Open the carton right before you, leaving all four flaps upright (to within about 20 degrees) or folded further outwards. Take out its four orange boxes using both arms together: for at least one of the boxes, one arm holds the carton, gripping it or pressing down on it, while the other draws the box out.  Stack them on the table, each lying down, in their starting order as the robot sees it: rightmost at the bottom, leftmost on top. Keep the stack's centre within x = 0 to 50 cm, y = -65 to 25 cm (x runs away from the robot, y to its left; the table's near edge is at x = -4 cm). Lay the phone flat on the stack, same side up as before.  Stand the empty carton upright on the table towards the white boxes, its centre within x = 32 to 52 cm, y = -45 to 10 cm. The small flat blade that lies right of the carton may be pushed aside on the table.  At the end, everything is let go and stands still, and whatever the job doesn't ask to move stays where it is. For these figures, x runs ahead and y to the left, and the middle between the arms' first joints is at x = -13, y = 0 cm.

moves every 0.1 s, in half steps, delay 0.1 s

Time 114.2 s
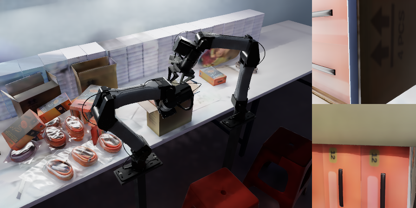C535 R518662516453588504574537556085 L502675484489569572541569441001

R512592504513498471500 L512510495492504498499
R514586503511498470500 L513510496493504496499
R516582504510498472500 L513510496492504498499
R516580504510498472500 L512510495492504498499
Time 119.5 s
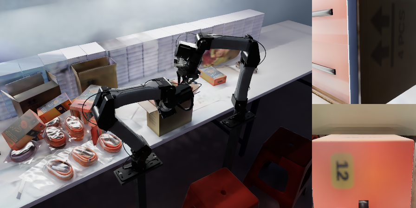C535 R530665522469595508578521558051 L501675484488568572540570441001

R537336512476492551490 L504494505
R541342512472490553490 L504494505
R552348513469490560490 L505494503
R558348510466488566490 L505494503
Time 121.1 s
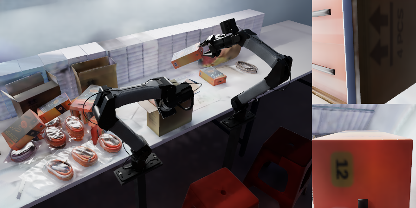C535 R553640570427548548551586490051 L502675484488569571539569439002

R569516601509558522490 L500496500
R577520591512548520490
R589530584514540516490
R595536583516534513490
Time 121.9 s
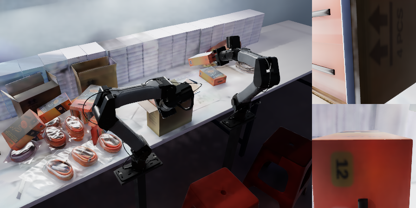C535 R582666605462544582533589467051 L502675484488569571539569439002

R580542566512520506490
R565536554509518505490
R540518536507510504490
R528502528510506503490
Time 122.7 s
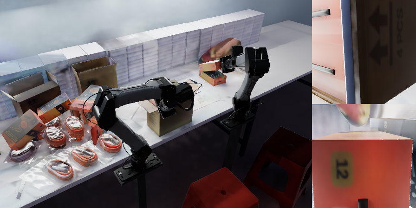C535 R598684618477546586526588460051 L502675484488569571538569439002

R506468505512500502490
R506468505512500502490
R504468505512498502490
R500470504510498503490
R494472503508496502490
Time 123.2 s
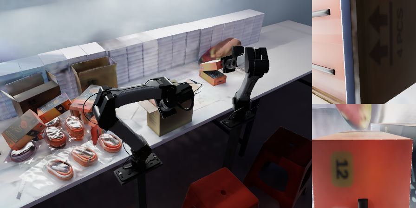C535 R599684619478545587525588460051 L502675484488569571538569439002

R493476501508496502490
R495476502506498501490
R496478503506498501490
R498484504
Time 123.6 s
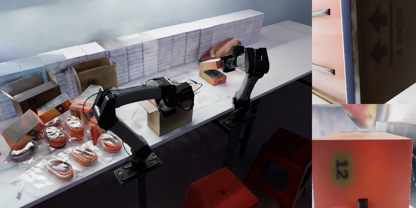C535 R599683619476543587525589462051 L502675484488569571539569439002

R498490504
R500490504
R501490503
R501490503
R501492503
R500492504
R500492504
R501492503
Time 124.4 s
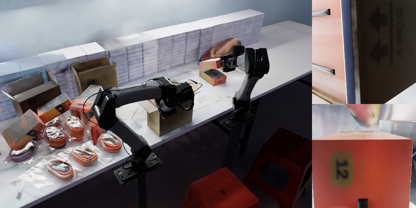C535 R598682619476542587525590463051 L502675484488569571539569439002

R501496503
hold
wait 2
R493498510505506503490
R485496519508512506490
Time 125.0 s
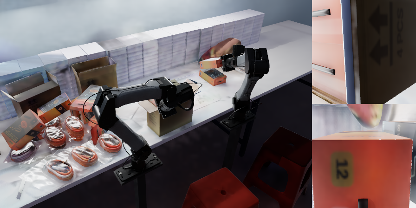C535 R598680619476541588525590465051 L502675484488569571539569439002

R493518514504512505490
R498558504492508503490
R507586495482506500490
R507606486476506499490
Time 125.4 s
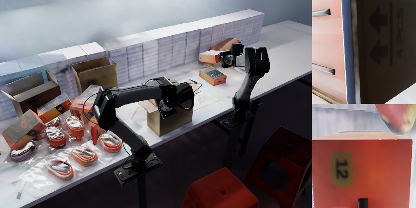C535 R597674623477530593522594475051 L502675484488569571539569439002

R506604483474506498505
R508592484479506498500
R503582481481506497514
R497580480483504498506
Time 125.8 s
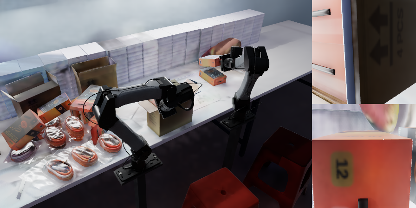C535 R597680623478532592522594473053 L502675484488569571539569439002

R498604478476504499510
R500626478471504499505
R501650476467506499509
R501662471465504498506
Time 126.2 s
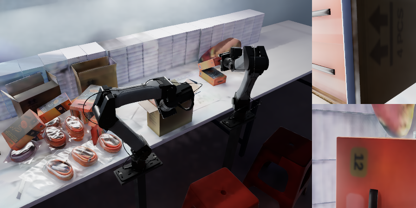C535 R597680624478527594522595478066 L502675484488569571539569439002

R502656465463504497506
R503646459463502497500
R516608439469502495506
R528582420474500493505
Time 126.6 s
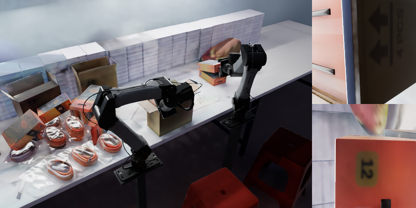C535 R597690624478532592522594473074 L502675484488569571539569439002

R531512419472494485508
R526446432470488480506
R482412439473472479506
R446402443477460479500
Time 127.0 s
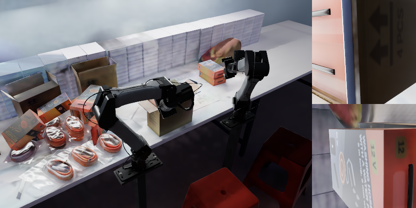C535 R601684613478545587526588461083 L502675484488569571539569439002

R409444424472450481500
R385470413466444483500
R377484412464442483500
R380488415462444482500
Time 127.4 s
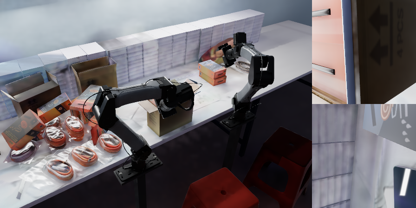C535 R586663601461554574543582462085 L502675484488569571539569439002

R383490417463446481500
R385498418462448478500
R390508412465450475500
R395516407470452471500
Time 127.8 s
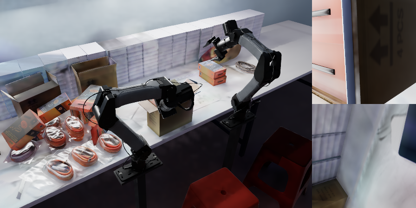C535 R565650584442564551558576471085 L502675484488569571539569439002

R401534399475452465500
R407546398480456460500
R412564391489456456500
R414572388495456453500
